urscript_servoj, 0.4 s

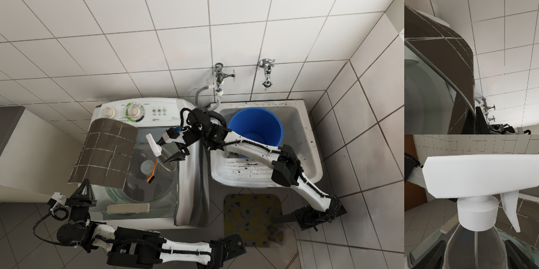R joints 42 142 133 3 -59 -9, 377 305 574, -20 98 -5, 98 20 8, 71. L joints 62 136 97 64 81 -105, 392 624 521, 94 -32 7, -12 -13 99, 3. Camera 68 187 1217, 45 -6 -89, -32 -94 -10
servoj([0.7283, 2.4748, 2.3287, 0.0550, -1.0361, -0.1576]) # right
rq_move(63) # right
servoj([1.0903, 2.3762, 1.6925, 1.1144, 1.4052, -1.8394]) # left
rq_move(248) # left

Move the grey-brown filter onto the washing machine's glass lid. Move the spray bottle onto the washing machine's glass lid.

servoj([0.7273, 2.4939, 2.2699, 0.1227, -1.0640, -0.1438]) # right
rq_move(171) # right
servoj([1.0952, 2.4128, 1.6586, 1.2331, 1.4077, -1.8473]) # left
rq_move(255) # left
